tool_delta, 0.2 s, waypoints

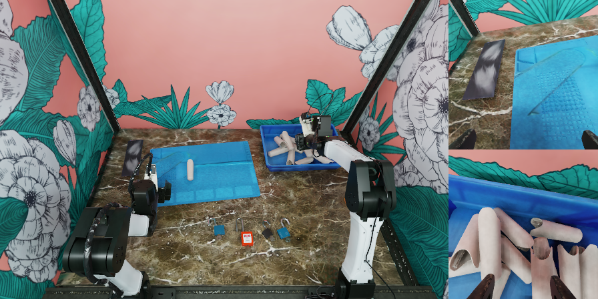R 344 787 707, -5 69 72, 98 -9 15, 50. L -268 810 502, -17 43 89, 98 19 10, 96. Camera 891, 1 77 64, 100 -1 0

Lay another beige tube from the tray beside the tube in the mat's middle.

R504517499501503498501 L500500500
